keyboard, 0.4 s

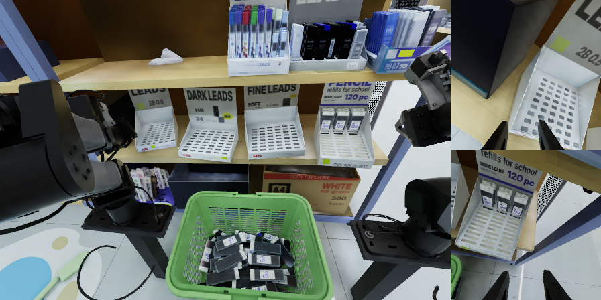R 364 231 353, 17 55 82, 96 -29 0, 39. L -346 322 544, -11 46 88, 86 -41 32, 34. Camera 405, -5 61 79, 100 8 0

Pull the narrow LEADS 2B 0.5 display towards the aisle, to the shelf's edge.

R> a25 f17 w13 k1 q10 l7 x1 L> f4 w9 k1 e4 j10 x1
